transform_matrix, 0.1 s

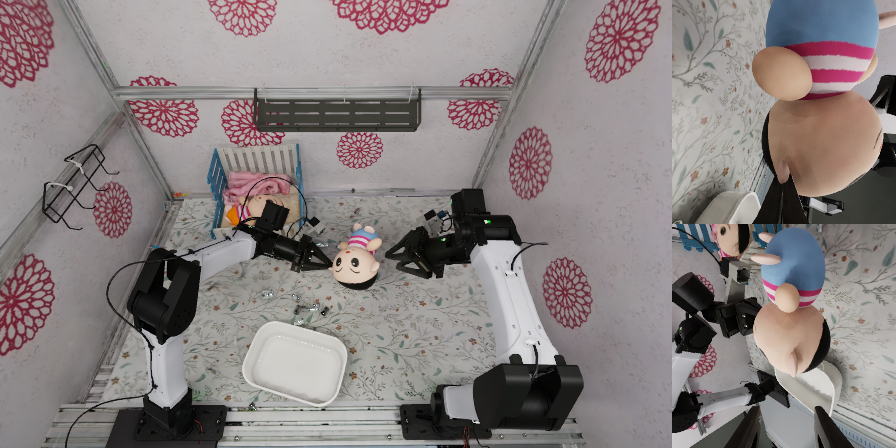R 273 -193 281, 25 71 -65, -19 -63 -76, 40. L 331 -37 173, -25 -93 -27, -15 -24 96, 2. Camera -129 -67 889, 64 1 -77, 0 -100 -2
right matrix: 0.950 -0.190 0.249 0.273 -0.313 -0.626 0.714 -0.193 0.021 -0.756 -0.654 0.281; gripper: 0.040
left matrix: 0.956 -0.153 -0.249 0.331 -0.281 -0.240 -0.929 -0.037 0.083 0.959 -0.273 0.173; gripper: 0.002

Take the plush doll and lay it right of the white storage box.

right matrix: 0.940 -0.200 0.276 0.275 -0.340 -0.614 0.713 -0.183 0.027 -0.764 -0.645 0.265; gripper: 0.039
left matrix: 0.957 -0.154 -0.247 0.331 -0.279 -0.245 -0.928 -0.037 0.082 0.957 -0.278 0.172; gripper: 0.000
